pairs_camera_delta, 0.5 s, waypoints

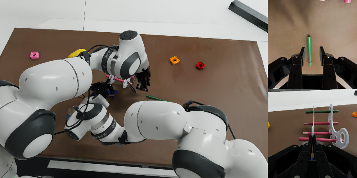R -129 -39 974, 31 -63 71, 95 29 -16, 4. L 66 -11 977, 25 55 80, 33 -82 46, 34. Camera 929, 1 -48 -87

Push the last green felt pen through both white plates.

R: position x=+0 y=+0 z=+0 rotation rx=+0.1 ry=+0.0 rz=+0.1 grip=-4 | L: position x=+14 y=+26 z=+15 rotation rx=+0.3 ry=-0.8 rz=+0.2 grip=-1
